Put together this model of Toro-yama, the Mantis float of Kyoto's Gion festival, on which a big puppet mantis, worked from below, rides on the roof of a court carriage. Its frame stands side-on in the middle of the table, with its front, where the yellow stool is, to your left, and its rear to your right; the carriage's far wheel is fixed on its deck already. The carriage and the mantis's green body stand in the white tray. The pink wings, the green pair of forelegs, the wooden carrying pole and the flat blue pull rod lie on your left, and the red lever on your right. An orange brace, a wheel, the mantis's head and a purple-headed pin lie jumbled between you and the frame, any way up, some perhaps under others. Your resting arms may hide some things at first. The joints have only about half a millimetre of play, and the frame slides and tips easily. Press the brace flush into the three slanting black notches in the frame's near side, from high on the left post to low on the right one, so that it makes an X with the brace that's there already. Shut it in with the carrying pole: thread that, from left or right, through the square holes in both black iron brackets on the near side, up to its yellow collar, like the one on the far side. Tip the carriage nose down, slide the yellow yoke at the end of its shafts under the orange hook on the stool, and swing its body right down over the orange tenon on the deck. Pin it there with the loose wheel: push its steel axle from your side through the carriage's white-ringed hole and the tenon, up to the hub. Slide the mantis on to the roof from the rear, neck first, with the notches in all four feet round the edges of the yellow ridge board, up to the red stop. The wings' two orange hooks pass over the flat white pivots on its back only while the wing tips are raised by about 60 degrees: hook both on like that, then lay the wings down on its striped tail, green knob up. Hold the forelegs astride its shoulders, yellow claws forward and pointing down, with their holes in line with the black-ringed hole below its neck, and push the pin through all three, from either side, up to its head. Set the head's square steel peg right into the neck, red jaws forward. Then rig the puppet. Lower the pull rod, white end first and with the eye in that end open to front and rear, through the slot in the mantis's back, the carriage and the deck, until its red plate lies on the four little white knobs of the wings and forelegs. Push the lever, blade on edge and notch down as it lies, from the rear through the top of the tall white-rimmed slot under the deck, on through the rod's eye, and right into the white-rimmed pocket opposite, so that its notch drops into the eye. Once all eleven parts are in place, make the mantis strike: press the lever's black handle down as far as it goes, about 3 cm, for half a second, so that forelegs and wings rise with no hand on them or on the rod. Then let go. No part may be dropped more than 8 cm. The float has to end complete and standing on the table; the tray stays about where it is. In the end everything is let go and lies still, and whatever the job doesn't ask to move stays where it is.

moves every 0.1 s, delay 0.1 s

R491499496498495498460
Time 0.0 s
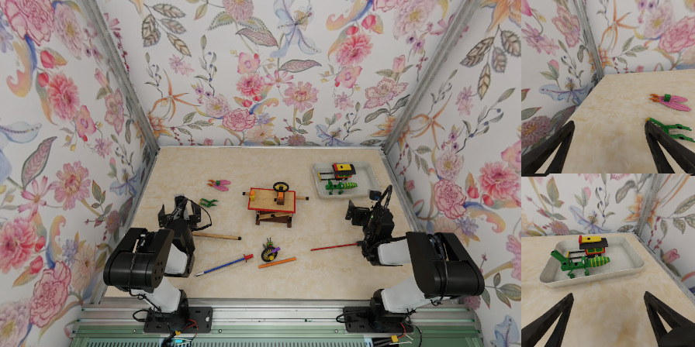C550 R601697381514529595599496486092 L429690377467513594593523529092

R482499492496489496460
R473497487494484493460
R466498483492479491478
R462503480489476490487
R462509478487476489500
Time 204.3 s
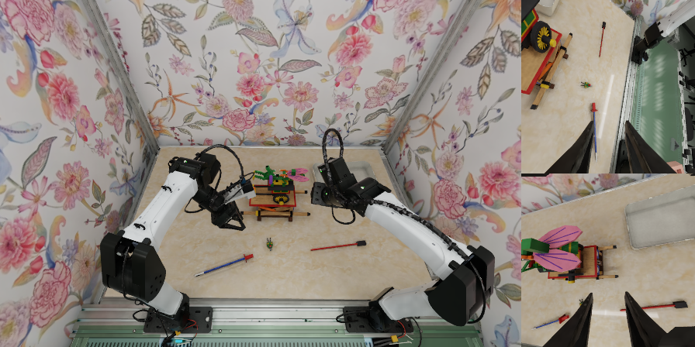C550 R552669369487580559598519496040 L490665338565573477519456412039

R544517480488494487500 L498509486492488516500
R542516480488495488500 L497508487493488516500
R538515480489495489500 L497510486493486518500
R534513480490494490500 L497512486494484520500
R523509482492495493500 L496514484495482521500
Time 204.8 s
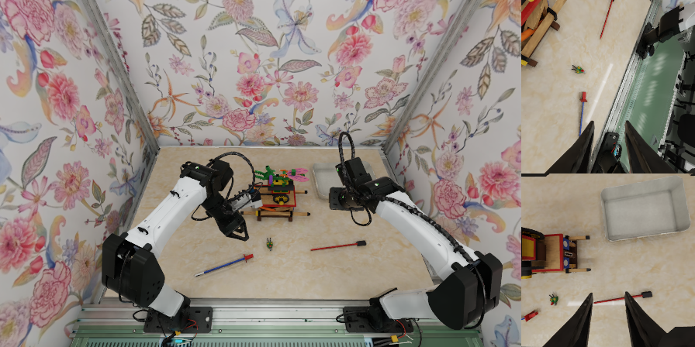C550 R568674366497587550600505497040 L492669332552581472536450422039

R513505485494496495500 L495514485496480522500
R504502487496496498500 L494513487498478523500
R503501488497497499500 L494512490499477523500
R502501489497498499500 L493512491501476522500
R502501489497499499500 L492512492503475522500
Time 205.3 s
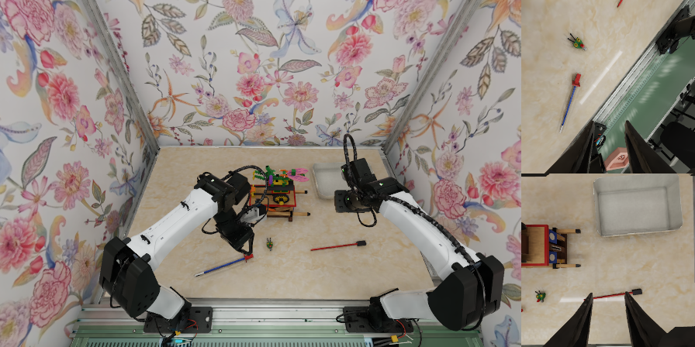C550 R572676365500589546600500500040 L493676324534590472562457434039

R502501491 L490511493506474521500
R501501494 L490510495509473520500
R501501496 L490509497511472518500
R500501498 L491507499513471517500
L492506502515470514500
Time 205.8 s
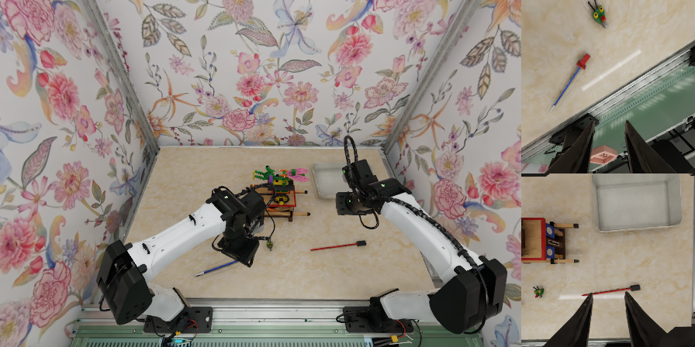C550 R573676362500590544600500501040 L492682317516597481584477451039

L493504504517470511500
L494503506519469508500
L496502508520469505500
L500502512521469504500
L503503516521469503500
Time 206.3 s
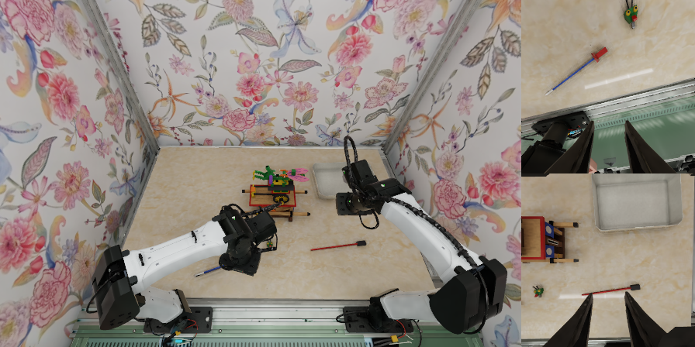C550 R573676362500590544600499501040 L492686314506600498597494475039

L513506525522470503500
L520510532522470503500
L525513540518476503500
L530509546515482500500
L533503549514487497500
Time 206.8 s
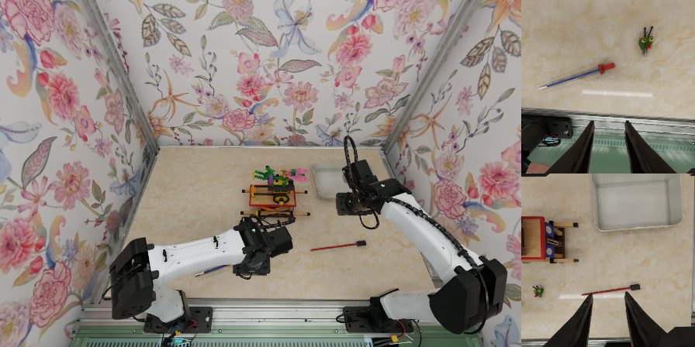C550 R573676362500590544600499501040 L498694319496599514600504502039

L525497540512491497500
L520501539510494498500
L516503538509496499500
L516505540508496499500
L515504537508498499500
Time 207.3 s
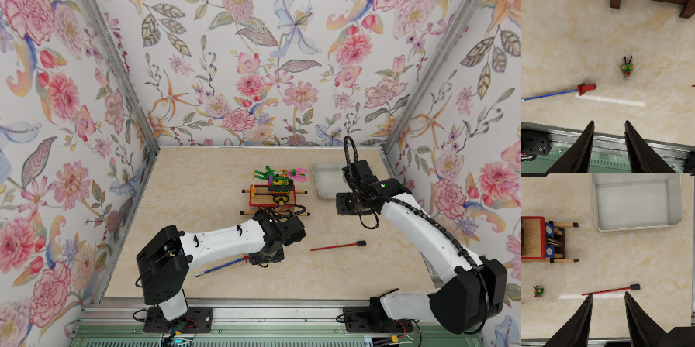C550 R573676362500590544600499501040 L507698330496598518599502510039

L512500531508499499500
L509498528507500500500
L507497526507499500500
L506497525507499500500
L504497523507499500500
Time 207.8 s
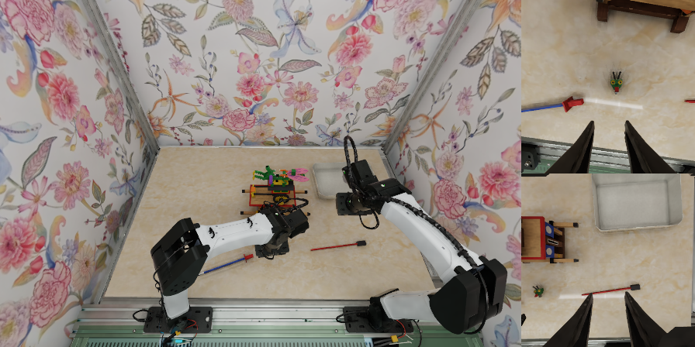C550 R573676362500590544600499501040 L511702337497598519599500511039

L504497522507499501500
L504497522506499501500
L504497522506499501500
L502496520506499501500
L501495518506499501500
